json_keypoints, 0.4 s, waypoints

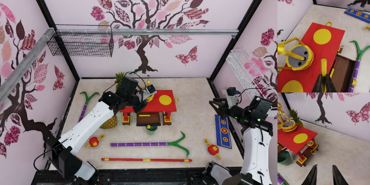R 296 -321 299, 80 49 -34, 53 -85 0, 28. L 312 18 278, 41 -63 -66, -89 -42 -15, 8. Camera -118 65 880, 63 -1 -77, -1 -100 0
{"right": {"points": [200.0, -380.4, 340.6, 283.1, -300.5, 299.4, 308.5, -341.5, 299.4]}, "left": {"points": [262.5, 94.2, 356.7, 299.1, 12.5, 275.6, 324.0, 24.3, 279.8]}}

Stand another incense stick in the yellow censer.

{"right": {"points": [200.2, -380.4, 340.5, 283.2, -300.4, 299.3, 308.7, -341.7, 299.2]}, "left": {"points": [279.9, 114.2, 361.1, 336.2, 13.5, 326.1, 355.9, 26.3, 328.9]}}
